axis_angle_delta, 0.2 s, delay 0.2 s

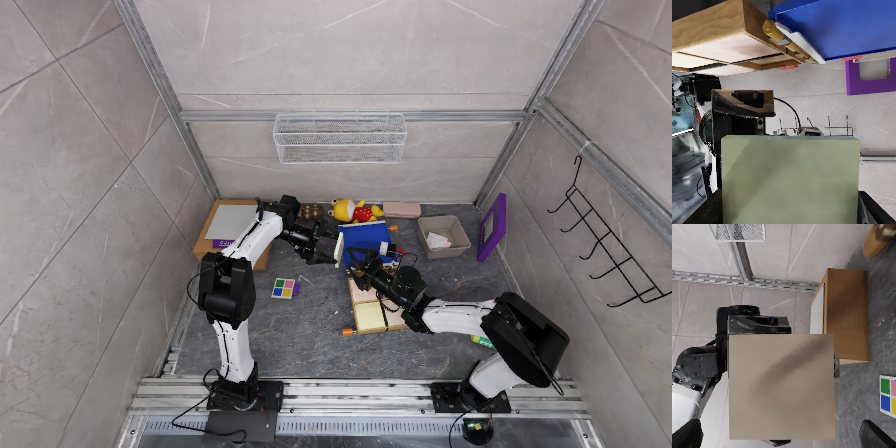R 311 18 223, 64 77 2, 7 -4 -100, 92. L 343 61 228, -18 -92 -35, 97 -23 9, 76. Camera -122 54 892, 65 1 -76, 1 -100 0

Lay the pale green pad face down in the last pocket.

right position: 0.0 0.0 0.0; gripper: 9.3
left position: -1.4 -1.7 -0.1; rotation: 0.13 0.12 -0.98 2.8; gripper: 3.4
